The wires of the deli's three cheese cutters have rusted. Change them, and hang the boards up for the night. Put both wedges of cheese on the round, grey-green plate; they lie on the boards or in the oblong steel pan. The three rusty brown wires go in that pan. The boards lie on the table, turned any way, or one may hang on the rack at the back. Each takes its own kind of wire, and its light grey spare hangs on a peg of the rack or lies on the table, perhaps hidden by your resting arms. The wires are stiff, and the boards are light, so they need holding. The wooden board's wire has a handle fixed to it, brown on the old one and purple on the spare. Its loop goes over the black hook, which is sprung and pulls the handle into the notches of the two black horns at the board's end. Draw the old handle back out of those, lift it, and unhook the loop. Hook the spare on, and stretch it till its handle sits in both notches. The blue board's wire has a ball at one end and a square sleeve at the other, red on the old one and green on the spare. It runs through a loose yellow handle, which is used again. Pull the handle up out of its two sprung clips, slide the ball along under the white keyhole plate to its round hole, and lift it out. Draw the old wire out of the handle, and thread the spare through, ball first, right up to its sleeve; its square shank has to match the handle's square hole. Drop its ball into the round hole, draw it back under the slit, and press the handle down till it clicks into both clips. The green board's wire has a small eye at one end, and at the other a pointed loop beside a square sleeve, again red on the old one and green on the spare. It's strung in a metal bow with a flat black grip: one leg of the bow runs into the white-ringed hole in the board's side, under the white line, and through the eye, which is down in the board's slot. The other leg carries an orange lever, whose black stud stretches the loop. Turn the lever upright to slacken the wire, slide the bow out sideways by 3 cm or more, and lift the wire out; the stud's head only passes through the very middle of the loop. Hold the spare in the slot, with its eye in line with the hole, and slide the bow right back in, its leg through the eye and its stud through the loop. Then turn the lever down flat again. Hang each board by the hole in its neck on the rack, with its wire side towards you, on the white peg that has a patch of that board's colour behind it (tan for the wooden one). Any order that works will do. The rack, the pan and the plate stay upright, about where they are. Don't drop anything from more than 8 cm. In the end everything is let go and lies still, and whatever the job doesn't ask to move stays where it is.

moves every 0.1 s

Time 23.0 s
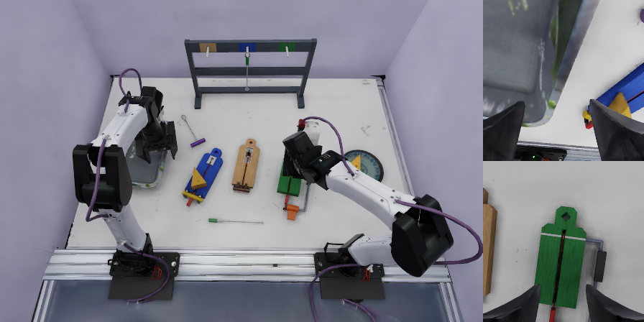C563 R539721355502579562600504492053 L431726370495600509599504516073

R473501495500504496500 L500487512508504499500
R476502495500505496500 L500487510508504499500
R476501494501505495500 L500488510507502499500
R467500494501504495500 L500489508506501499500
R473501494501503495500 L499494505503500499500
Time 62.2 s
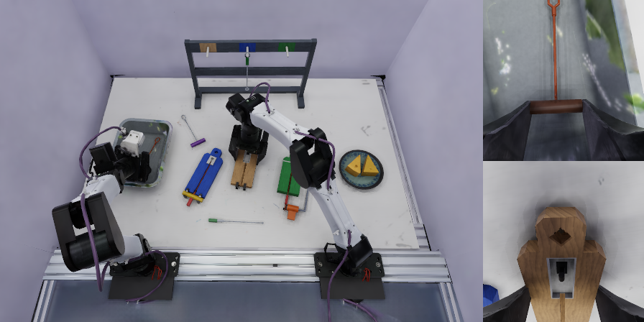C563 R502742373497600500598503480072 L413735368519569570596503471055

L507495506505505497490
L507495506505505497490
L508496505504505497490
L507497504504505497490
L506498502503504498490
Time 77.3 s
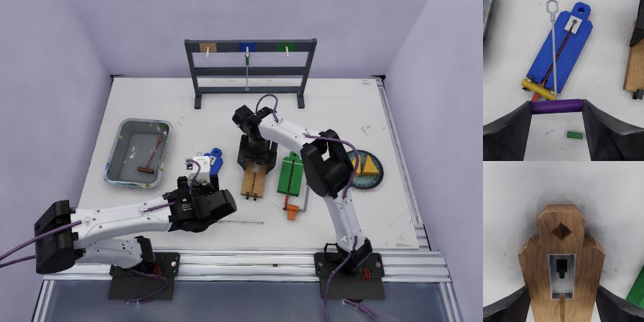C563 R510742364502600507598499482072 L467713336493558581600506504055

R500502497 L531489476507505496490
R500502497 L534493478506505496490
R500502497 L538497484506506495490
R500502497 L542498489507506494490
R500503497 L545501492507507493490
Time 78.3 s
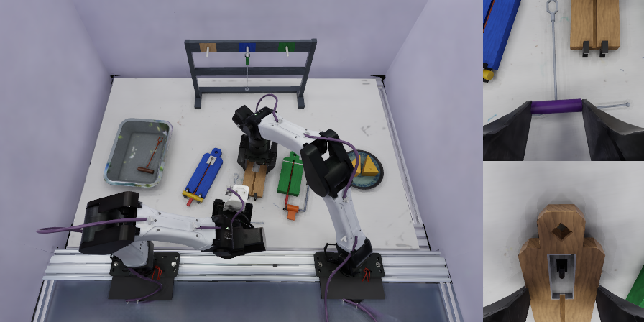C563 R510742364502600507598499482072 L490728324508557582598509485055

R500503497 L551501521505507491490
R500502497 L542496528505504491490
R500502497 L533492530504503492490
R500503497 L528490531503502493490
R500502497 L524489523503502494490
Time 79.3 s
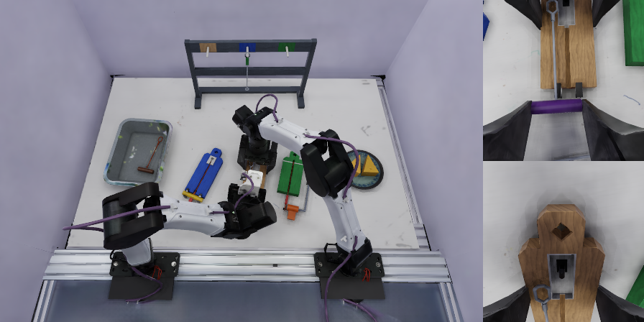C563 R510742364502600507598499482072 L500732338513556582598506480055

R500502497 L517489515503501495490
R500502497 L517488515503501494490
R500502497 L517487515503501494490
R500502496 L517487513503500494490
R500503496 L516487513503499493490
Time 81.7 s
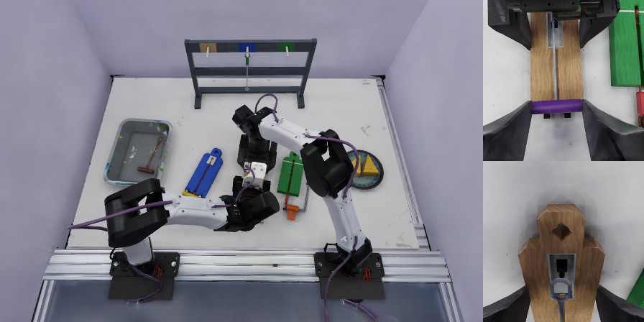C563 R510742364502600508599500484072 L505730343517553583598501480055

R500502495 L498502500
R500502495
R500502495
R500502495
R500502495
R500502495 L500499501496500501490
R500502495 L501496503493501501490
R500502495 L502499503491501501490
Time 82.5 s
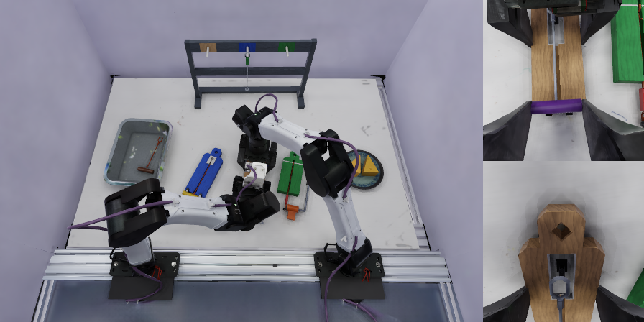C563 R510742364502600508599500484072 L505730342516556582598503479055

R500502495 L503502503491501499490
R500502495 L500508501493500499490
R500502495 L499511499494500499490
R500502495 L500510499495499499490
R500502495 L500512499496499499490
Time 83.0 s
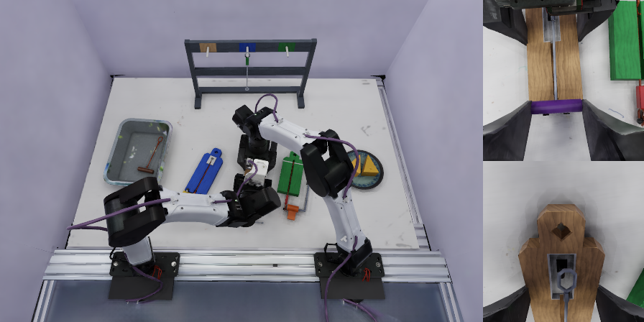C563 R510742364502600508599500484072 L506730342517560578597502477055

R500502495 L499514499496498499490
R500502495 L499514499496498499490
R500502495 L499514499496499500490
R500502495 L499514499496499500490
R500502495 L499514499496499500490
R500502495 L499514499496499500490
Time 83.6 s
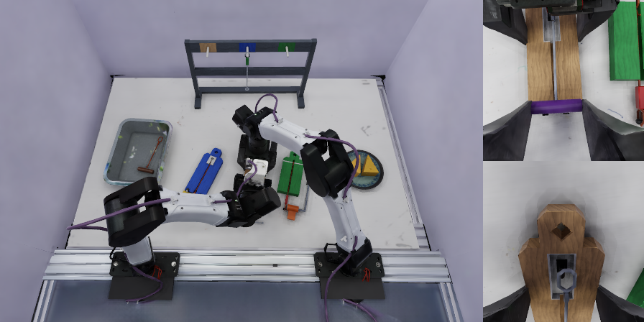C563 R510742364502600508599500484072 L506730342517560578598501478055

R500502495 L499514499496499500490
R500502495 L499514499496499500490
R500502495 L499513498496500501490
R500502496 L499507498
R500502495
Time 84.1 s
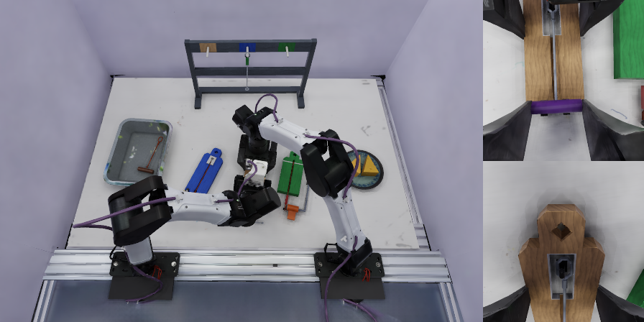C563 R510742364502600508599500484072 L505733342516562577598501479055

R500502495
R500502495
R500502495
R500502495
R500502495 L498500495
R500502495 L497500490
R500502495 L496500486498500500490
R500502495 L495500483
R500502495 L495500482
R500502495 L494500481498501503490
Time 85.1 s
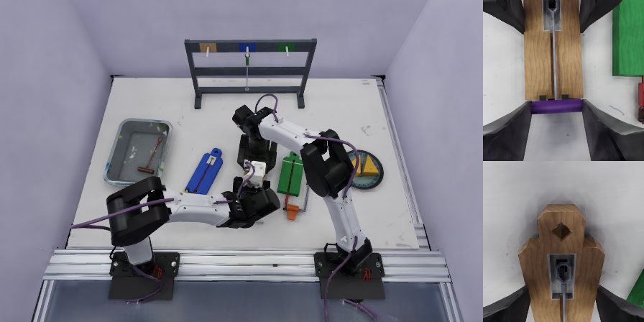C563 R510742364502600508599500484072 L505733340516563576598498481055

R500502495 L493500481498501503490
R500502495 L493500480498501503490
R500502495 L493500481498501504490
R500502495 L493500485499502504490
R500502495 L494499488499502504490
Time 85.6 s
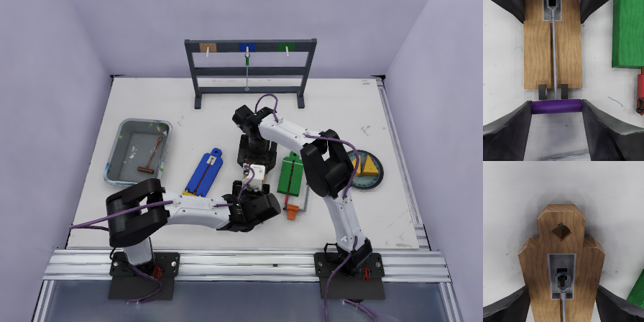C563 R510742364502600508599500484072 L505734338516564575598497482055

R500502495 L494499490499502504490
R500502495 L494499490499502504490
R500502495 L494499490500502504490
R500502495 L494499491500502504490
R500502495 L495498492500502503490
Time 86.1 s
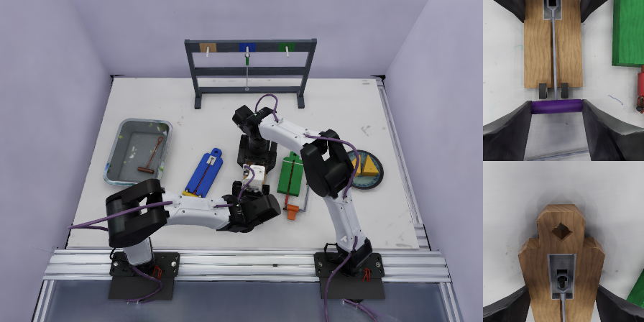C563 R510742364501600508599500484072 L504734337516564575598498481055

R501502496 L496499493500502503490
R501502497 L497499496
R501502497
R501502497
R501502497
R501502497
R501502497
R501502497
R501502497
R501502497
R501502497 L500505500505500500490
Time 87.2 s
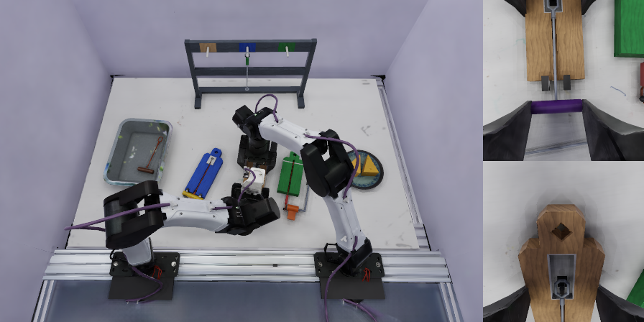C563 R510742363501600507599500484072 L503733335515565574598500480055

R501502497 L500511498510500499490
R501502497 L500516497515500498490
R501502497 L501519497518499498490
R501502498 L502514499514500499490
R501502498 L502508500510500500490
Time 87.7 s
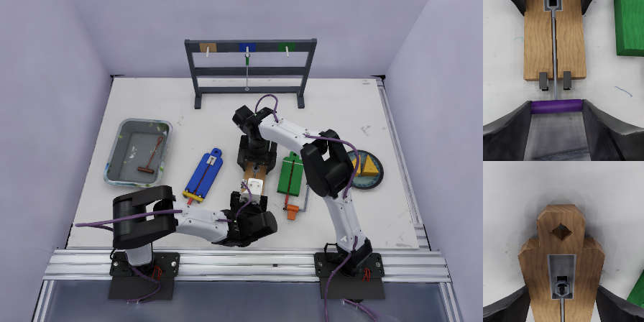C563 R510742363501600507599500484072 L503738334518553583598499480055

R501502498 L501503500505500500490
R501502498 L501502504503500501490
R501502498 L502502507503500501490
R501502498 L502501510503500501490
R501502498 L503501513
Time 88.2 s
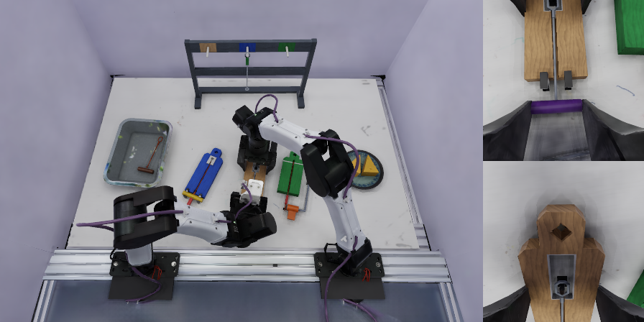C563 R510742363501600507599500484072 L503738334518552583598501479055

R501502498 L504500514
R501502498 L505500515
R501502498 L505500515
R501502498 L505500515
R501502498 L505500513
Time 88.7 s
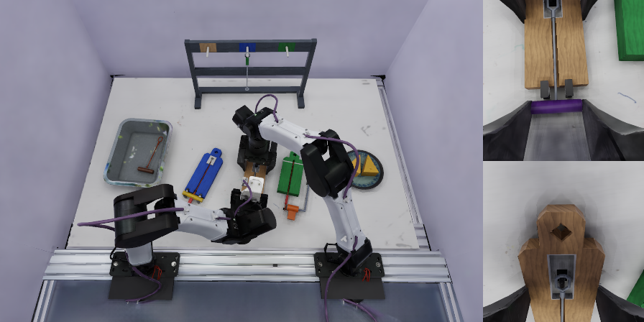C563 R510742363501600507599500484072 L504738337518552583598501478055

R501502498 L505500511
R501502498 L504500509
R501502498 L504500509
R501502498 L504500509
R501502498 L505500509
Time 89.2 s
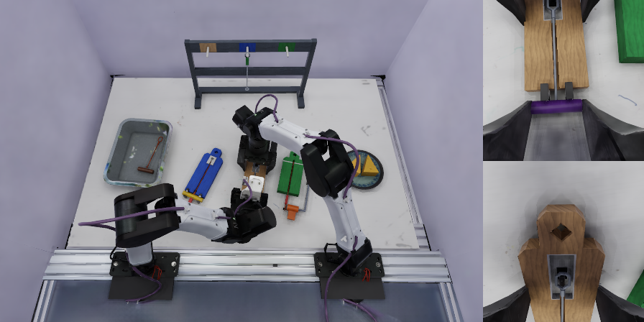C563 R510742363501600507599500484072 L504738337518552584598501478055

R501502498 L504499508
R501502498 L504499505
R501502498 L503498504
R501502498 L503498504
R501502498 L504498504
R501502498 L503498504
R501502498 L503498504
R501502498 L503498504
R501502498 L503498504
R501502498 L503498504
R501502498 L504498504
R501502498499502500515 L503498504501499499521
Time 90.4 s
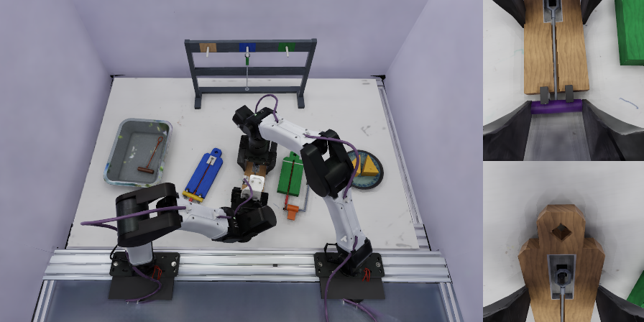C563 R510742363501600507599500484072 L504738338518552584598502478055

R501502498499502500515 L503498504501499499521
R501502498499502500514 L503498504501499499520
R500500500500500500500 L500500500500500500500
L500500500
hold
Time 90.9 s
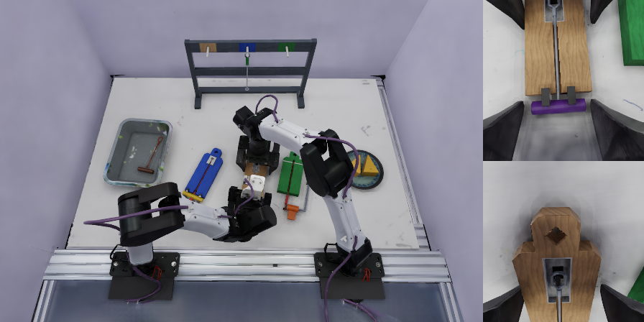C563 R511743363503600507599498484085 L504739339517552584598504478075

hold
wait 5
R500483498 L500483493500499498500
R499466497500502502500 L500466486
R511460496499503502500 L500457486497499497500
R522454494499504504500 L502451489495499496500
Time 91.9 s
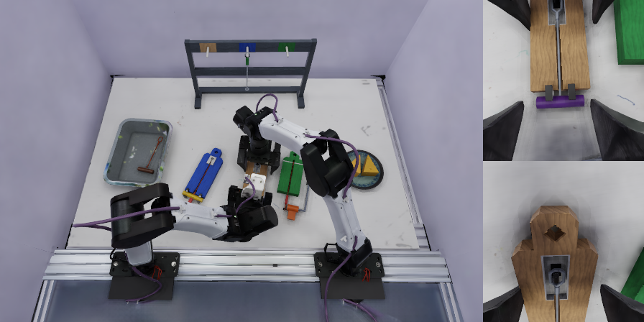C563 R513742363506600506599495484085 L504733337517553583598503478075

R523454494499504506500 L501461493495498497500
R533455493500504507500 L498480500489499501500
R536458492500503507500 L496495505485500504500
R534466489499502507500 L496499510483500504500
R533469490499501508500 L498499513482500503500
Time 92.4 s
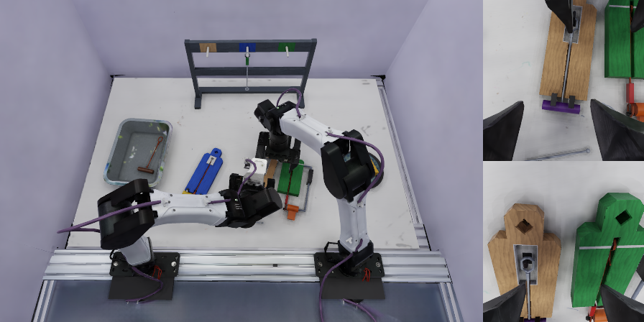C563 R529735361508600503598493480085 L505724341516562577598499481075

R533470491499501509500 L500502510480502504500
R530471491500501510500 L500506508480503505500
R530470492500501511500 L500506508480503506500
R530470492501501511500 L500506507479504506500
R526471492501500511500 L500504506480504506500
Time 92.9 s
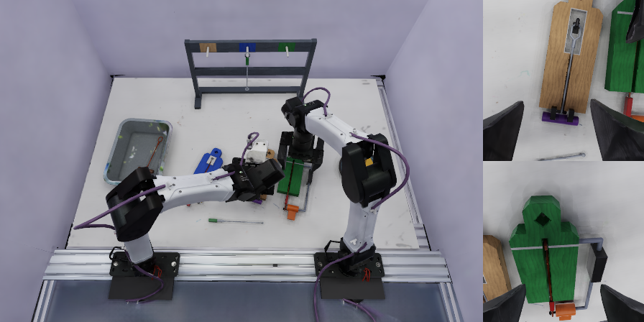C563 R546732358507600500597493477085 L507725348512577563599498483075

R528472491501500510500 L499504507480504506500
R529472491501500510500 L498503506479504506500
R527474490500500510500 L499503505480504505500
R515476491501500510500 L499503507477504505500
R501479493501499509500 L498503509475504506500
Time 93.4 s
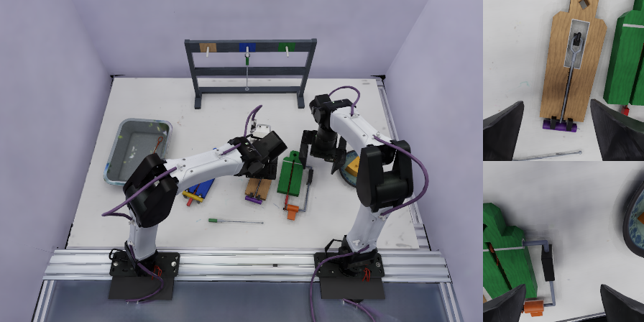C563 R561729356506600498597493475085 L509725356509589545599498483075

R490481494502499509500 L499502511472504506500
R487481495502499509500 L497502510471504507500
R486481495503500509500 L495502506469504507500
R486481496503500509500 L493501503468504508500
R487483497503501508500 L492507497471504508500
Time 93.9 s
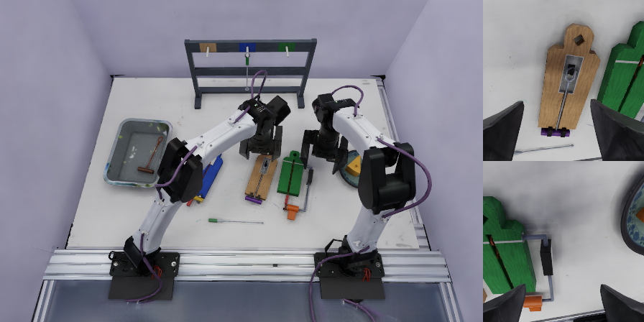C563 R561727355504600499597496476085 L512726368506597522599497484075

R490488498502501506500 L488512489474504508500
R492495499500500504500 L485513479478504508500
R495499500 L486510476483503506500
R497500501 L490506478488503504500
R499500503 L492504482492502503500
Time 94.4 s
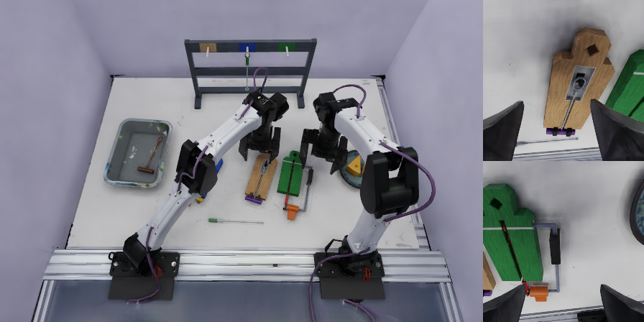C563 R558724354498600500597501476085 L511733370500600504598500482075

R500500503 L495502487494501501500
R501500503 L497501491496501500500
R500500503 L499499493
R500500503 L500498495
R500501503 L500495495
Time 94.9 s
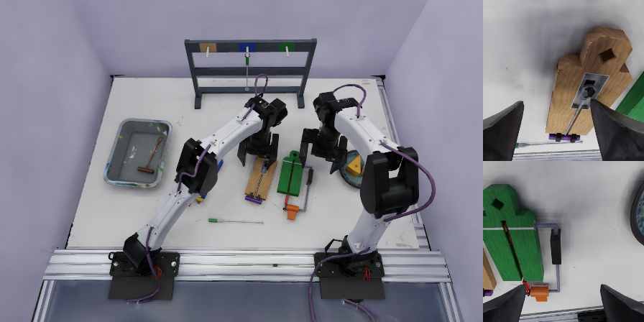C563 R558724355498600500597502476085 L509739367497600498598503482075

R500501502 L501488497
R501502501 L501486497
R500502501 L501485496
R500502501 L501485496
R501502501 L501485496
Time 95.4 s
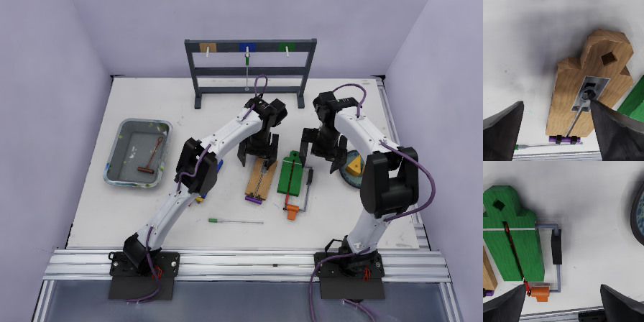C563 R558724355498600500597502476085 L509739367497600498598503481075

L501485496
L501486497
L500490498
L499496497
L499502497
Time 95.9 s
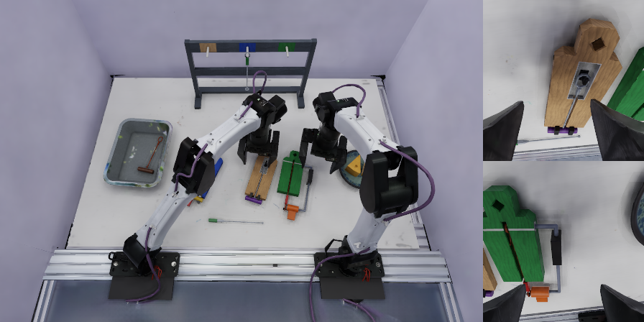C563 R558724355498600500597502476085 L510735367500600500598499481075

L498503497
L498503497
L499503498
L500503499
L500503499
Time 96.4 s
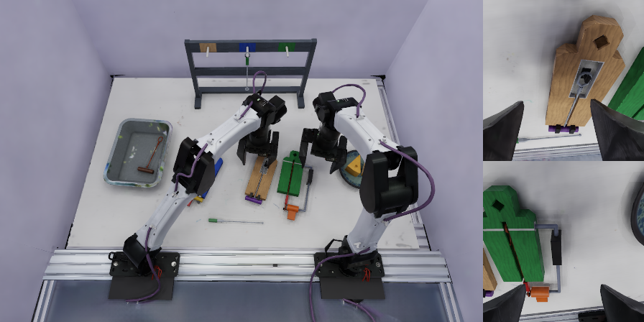C563 R558724355498600500597502476085 L509735366499600499598500481075

L500503500
L501503500
L501503500
L501503500
R507500500 L505502498503503500510
R513500500 L509502497506506499510
R517500499 L511501496508507499508
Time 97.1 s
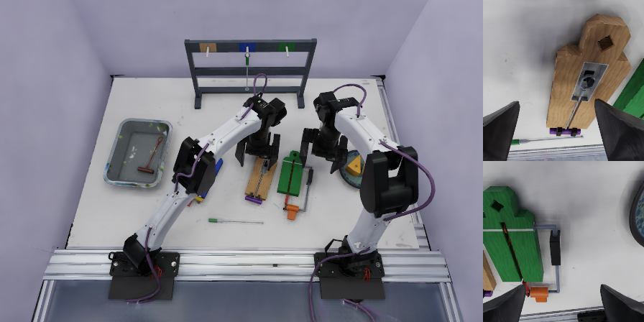C563 R559724355498600500597502476085 L509738365498600497598502480084

R519500499 L514494498510508497500
R513500498 L517485503512508495500
R507500496 L516487503512508495500
R504500496 L513489504512507496500
R503500495 L512490503512506497500
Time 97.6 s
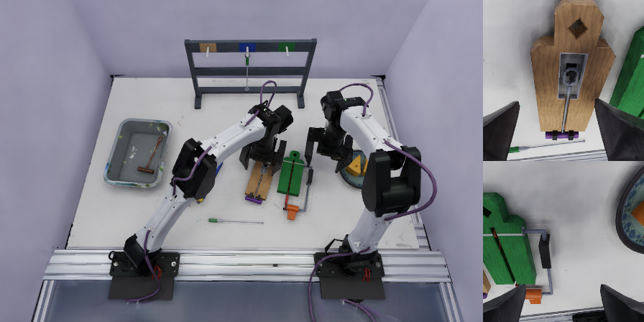C563 R562724355498600500597502476085 L512738362500600504596501470085

R503500495 L513489504512506496500
R503500495 L512488506511505496500
R503500496 L509488507509503496500
R502500496 L506488508507502497500
R501499497 L504489508506501498500
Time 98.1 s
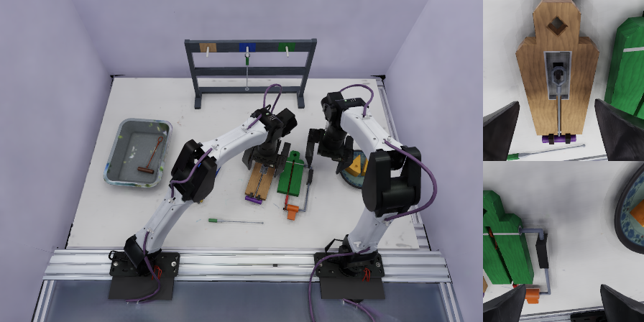C563 R563725354499600499597501476085 L515737361502600508594501466085

R500498498 L503489507506500498500
R500497500 L503489507506500498500
R500498501 L503490506505500498500
L503491504504500498500
L502496501
